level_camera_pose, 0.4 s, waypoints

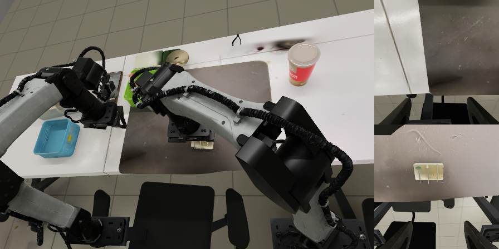R -138 576 258, 1 100 -1, 100 -1 -10, 69. L -417 596 345, 0 100 -1, 99 0 -10, 69. Camera 717, -25 86 45, 96 28 0
R466644315501600499600499490069 L396649336500600499599500490069

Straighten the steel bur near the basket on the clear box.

R466644315501600499600499490070 L396649336500600499599500490070
